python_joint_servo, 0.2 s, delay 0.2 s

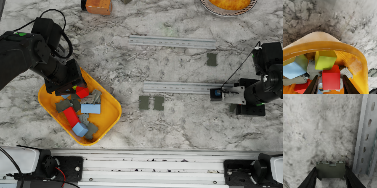R joints 5 79 37 -46 -11 -83, 197 -252 16, 2 19 -98, 100 -3 1, 46. L joints -8 88 54 -56 15 -30, 238 227 53, -4 -26 -97, 38 -90 22, 41. Camera 7 -6 712, 30 6 -95, 2 -100 -5
right.servo_j([0.094, 1.370, 0.648, -0.807, -0.199, -1.441])
right.gripper.move(0.046)
left.servo_j([-0.134, 1.542, 0.944, -0.980, 0.265, -0.527])
left.gripper.move(0.041)

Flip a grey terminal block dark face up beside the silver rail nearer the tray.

right.servo_j([0.094, 1.370, 0.648, -0.804, -0.199, -1.441])
right.gripper.move(0.036)
left.servo_j([-0.144, 1.568, 0.942, -0.970, 0.265, -0.525])
left.gripper.move(0.040)
